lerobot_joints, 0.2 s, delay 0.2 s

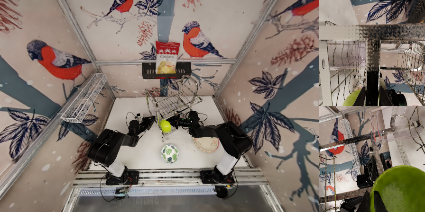R joints 26 106 43 59 -51 100, 337 7 172, 22 97 -4, -24 1 -97, 6. L joints -18 98 26 66 27 -87, 371 108 146, 71 -70 -10, 6 -8 100, 19. Camera -48 62 797, 64 0 -77, -1 -100 -1
{"right_j1.pos": 26.3, "right_j2.pos": 105.9, "right_j3.pos": 43.3, "right_j4.pos": 58.7, "right_j5.pos": -51.0, "right_j6.pos": 100.0, "right_grip.pos": 7, "left_j1.pos": -17.8, "left_j2.pos": 97.7, "left_j3.pos": 26.1, "left_j4.pos": 66.4, "left_j5.pos": 27.3, "left_j6.pos": -86.6, "left_grip.pos": 21}

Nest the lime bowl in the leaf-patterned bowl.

{"right_j1.pos": 24.1, "right_j2.pos": 84.4, "right_j3.pos": 42.3, "right_j4.pos": 27.2, "right_j5.pos": -52.0, "right_j6.pos": 85.4, "right_grip.pos": 0, "left_j1.pos": -17.4, "left_j2.pos": 97.7, "left_j3.pos": 26.2, "left_j4.pos": 66.1, "left_j5.pos": 27.2, "left_j6.pos": -86.5, "left_grip.pos": 6}
